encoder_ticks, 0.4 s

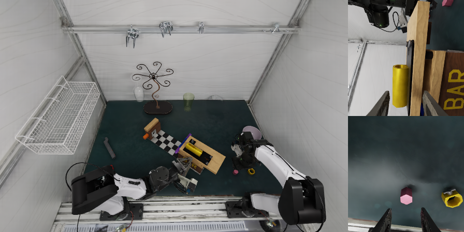R joints 3 72 44 -62 0 -6, 189 -300 67, 1 1 -100, 14 -99 -1, 40. L joints -66 81 17 59 -13 84, 181 -25 160, 58 -81 -10, -12 4 -99, 45. Camera -135 66 887, 64 -2 -76, -2 -100 1
2081,2863,2552,1347,2046,1975,40,1295,2965,2237,2717,1904,3005,45

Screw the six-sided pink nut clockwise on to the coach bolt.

2079,2857,2549,1336,2045,1974,40,1295,2965,2237,2717,1904,3005,45
